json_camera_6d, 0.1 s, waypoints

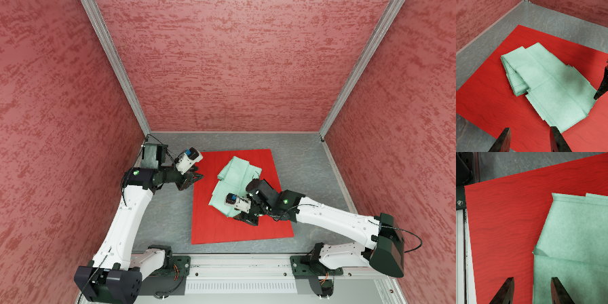R 35 243 740, -64 39 65, 18 -76 63, 34. L -114 81 712, 69 5 72, 51 67 -54, 40. Camera 887, 1 -63 -78
{"right": {"position": [0.035, 0.243, 0.740], "rotation": [-0.743, -0.523, -0.417, 0.178, -0.756, 0.630], "gripper": 0.034}, "left": {"position": [-0.114, 0.081, 0.712], "rotation": [0.505, -0.745, -0.436, 0.513, 0.665, -0.542], "gripper": 0.040}}

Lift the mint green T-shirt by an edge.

{"right": {"position": [0.039, 0.244, 0.751], "rotation": [-0.742, -0.542, -0.396, 0.220, -0.754, 0.620], "gripper": 0.034}, "left": {"position": [-0.115, 0.081, 0.713], "rotation": [0.508, -0.744, -0.434, 0.517, 0.666, -0.537], "gripper": 0.040}}
